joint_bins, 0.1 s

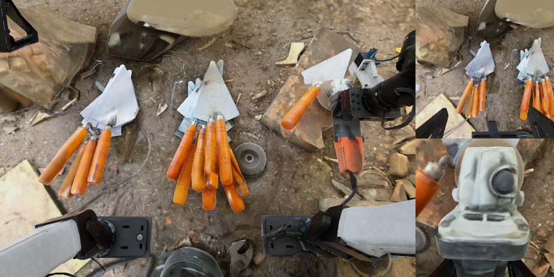R joints -26 97 56 -44 -4 -24, 274 -347 146, 10 2 -99, -2 -100 -2, 58. L joints 13 77 97 -85 7 11, 272 271 423, 44 -2 -90, 0 -100 2, 95. Camera 59 -4 667, 29 0 -96, -1 -100 0

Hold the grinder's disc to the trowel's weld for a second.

129 128 128 128 128 128 45 128 128 128 128 128 128 255
